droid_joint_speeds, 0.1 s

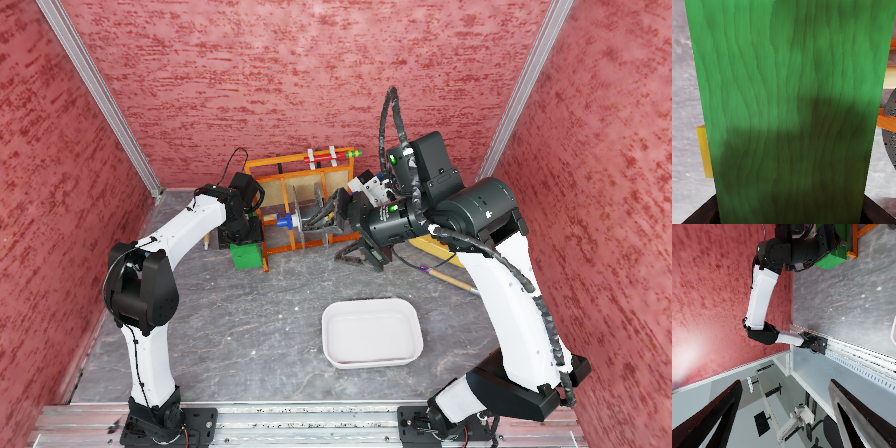R joints 33 86 129 -86 -42 56, 181 -49 456, 9 85 -53, -3 -53 -85, 87. L joints -19 116 102 -62 -8 -30, 429 188 117, 25 6 -97, 21 -98 -1, 70. Camera -131 -60 883, 63 -1 -77, -1 -100 0

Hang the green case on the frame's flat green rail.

[0.00, 0.00, 0.00, 0.00, 0.00, 0.00, 0.05, 0.00, 0.00, -0.10, 0.11, 0.00, 0.00, 0.38]
